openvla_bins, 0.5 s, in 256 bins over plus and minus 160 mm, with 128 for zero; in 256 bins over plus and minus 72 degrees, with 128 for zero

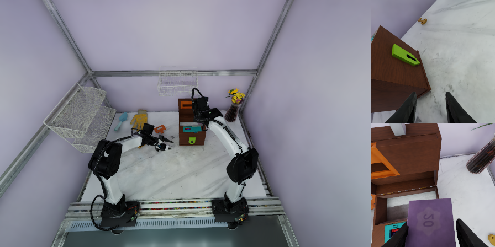R 110 -40 849, 11 -6 99, 99 10 -10, 60. L -100 147 907, 89 29 36, -29 96 -4, 39. Camera 904, 0 -63 -78

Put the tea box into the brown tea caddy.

101 136 161 127 123 122 145 128 128 128 128 128 128 107
